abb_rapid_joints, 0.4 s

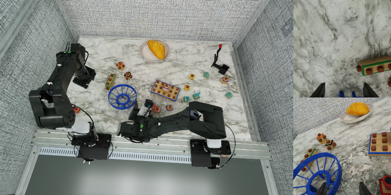R joints 88 110 64 -22 73 90, 171 61 125, 96 8 -27, -3 -93 -38, 41. L joints 8 83 66 -63 -1 -60, 276 346 133, 16 5 -99, 92 -38 13, 50. Camera -173 11 865, 46 3 -89, 6 -100 0
T_ROB_R: MoveAbsJ [87.9,109.6,64.0,-21.8,73.1,90.1], vmax, fine, tool0;
T_ROB_R: g_MoveTo 41.2;
T_ROB_L: MoveAbsJ [8.0,82.8,65.5,-63.3,-1.5,-60.0], vmax, fine, tool0;
T_ROB_L: g_MoveTo 49.6;

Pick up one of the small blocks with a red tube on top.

T_ROB_R: g_MoveTo 41.5;
T_ROB_L: MoveAbsJ [25.3,64.9,37.5,-51.4,-8.1,-37.5], vmax, fine, tool0;
T_ROB_L: g_MoveTo 49.7;
